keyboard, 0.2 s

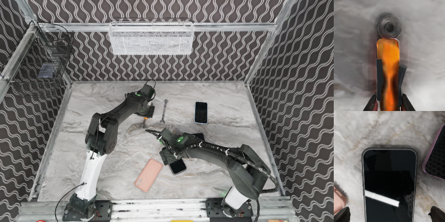R 54 885 334, -7 97 24, 90 -4 42, 90. L -95 917 587, 8 95 31, 97 0 -24, 28. Camera 935, 2 83 55, 100 -2 0

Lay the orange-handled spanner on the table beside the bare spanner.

L> a1 r1 s1 z21
